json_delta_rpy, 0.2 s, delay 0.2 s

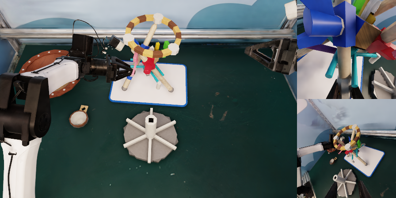R 370 -240 345, 57 74 -36, 56 -67 -49, 31. L 522 64 96, 10 -96 -27, -89 -21 41, 23. Camera 4 10 703, 54 -1 -84, -1 -100 1

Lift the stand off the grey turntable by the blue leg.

{"right": {"grip": 0.33}, "left": {"position": {"x": 0.3, "y": 0.0, "z": -0.4}, "rotation": {"roll": 0.0, "pitch": 0.0, "yaw": 0.2}, "grip": 0.00}}
